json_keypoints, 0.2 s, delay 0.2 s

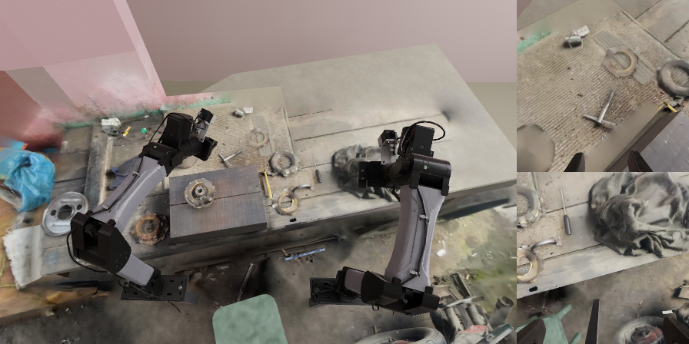R 270 -362 299, 44 -2 -90, -4 -100 0, 92. L 432 134 231, 65 -36 -67, -49 -87 -1, 34. Camera -95 -46 976, 48 2 -87, 2 -100 -1
{"right": {"points": [217.3, -359.6, 407.2, 272.1, -306.1, 299.1, 267.8, -417.9, 299.6]}, "left": {"points": [354.1, 177.0, 311.6, 418.6, 110.3, 230.8, 445.4, 157.5, 231.5]}}

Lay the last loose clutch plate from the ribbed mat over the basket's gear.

{"right": {"points": [217.1, -359.5, 407.3, 271.9, -306.0, 299.3, 267.6, -417.9, 299.7]}, "left": {"points": [450.7, 95.5, 269.8, 501.7, 19.3, 186.4, 538.9, 68.8, 187.0]}}
